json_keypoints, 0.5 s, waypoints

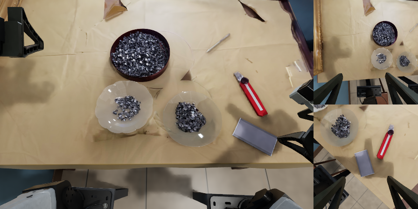R 195 -312 129, 32 36 -88, 70 -72 -4, 92. L 271 266 309, 46 -2 -89, -1 -100 2, 92. Camera 59 1 549, 40 3 -92, 4 -100 -2
{"right": {"points": [156.7, -354.7, 234.7, 155.8, -271.4, 131.7, 233.9, -351.8, 127.1]}, "left": {"points": [214.9, 269.1, 415.4, 270.1, 210.2, 310.4, 271.1, 322.4, 307.9]}}

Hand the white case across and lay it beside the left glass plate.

{"right": {"points": [151.3, -374.3, 147.5, 132.5, -290.9, 46.3, 230.5, -345.5, 45.3]}}
